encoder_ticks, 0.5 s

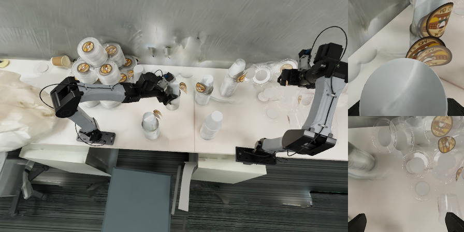R joints -13 77 98 -84 -7 -12, 274 -474 309, 46 2 -89, 1 -100 -1, 92. L joints -56 88 52 7 0 0, 253 52 167, 49 -72 -50, -83 -56 0, 92. Camera -272 -4 984, 42 3 -91, 11 -99 2
1896,2925,3164,1090,1968,1909,92,1406,3055,2636,2126,2044,2046,92

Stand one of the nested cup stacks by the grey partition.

1896,2925,3164,1090,1968,1909,92,1408,3058,2665,2118,2045,2047,92
